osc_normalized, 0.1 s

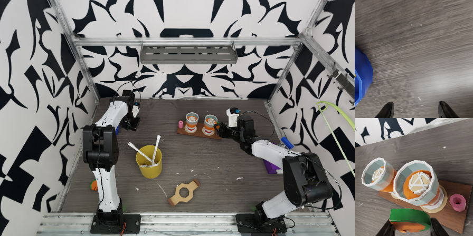R 414 -165 132, 73 45 -51, 22 -87 -45, 37. L 433 294 93, 18 8 -98, -26 -96 -12, 47. Camera -151 59 883, 64 -1 -77, -1 -100 1

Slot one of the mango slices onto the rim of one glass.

[0.005, -0.001, -0.021, -0.016, -0.016, 0.007, 0.21, -0.114, 0.107, -0.033, 0.006, 0.076, 0.044, -0.17]
